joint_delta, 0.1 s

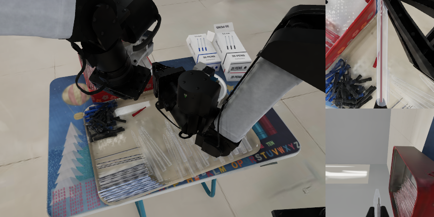R joints 52 122 42 78 32 89, 362 15 114, 94 35 -4, -2 -4 -100, 9. L joints -42 94 68 -46 -4 -12, 275 77 113, 28 -15 -95, -49 -87 -1, 0. Camera -72 42 491, 63 -7 -78, -7 -100 4

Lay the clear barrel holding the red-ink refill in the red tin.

R501500501499495500491 L492449457497496492513
